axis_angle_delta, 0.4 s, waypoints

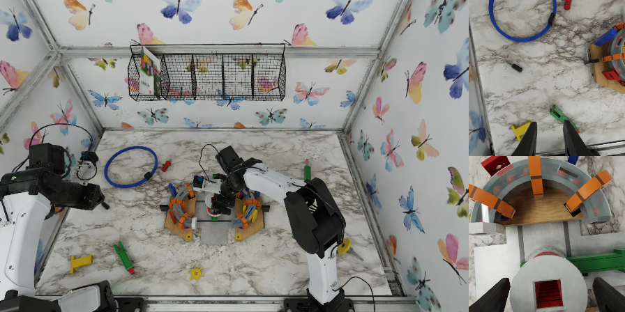R 327 6 86, 7 49 -87, 99 -10 2, 90. L 249 336 234, 41 -7 -91, -17 -99 0, 29. Camera -122 -60 883, 63 0 -78, 0 -100 0

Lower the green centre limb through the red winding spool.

right position: -0.2 0.2 0.3; rotation: 0.39 0.78 0.50 1.2; gripper: 9.1
left position: 0.1 0.0 0.0; rotation: 0.48 0.75 -0.46 0.5; gripper: 2.9
